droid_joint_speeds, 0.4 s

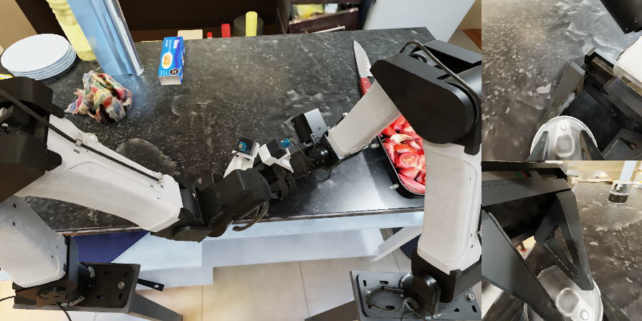R joints 28 123 46 13 -74 -62, 220 -10 23, -33 91 -24, 94 34 -1, 64. L joints -70 100 36 18 -37 -35, 222 -5 42, 75 -31 -58, -37 -93 3, 32. Camera -80 -1 562, 56 3 -83, 3 -100 -1

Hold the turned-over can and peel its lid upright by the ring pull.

[0.00, 0.00, 0.00, 0.00, 0.00, 0.00, 0.76, -0.01, -0.01, -0.01, 0.00, -0.01, -0.02, 1.00]
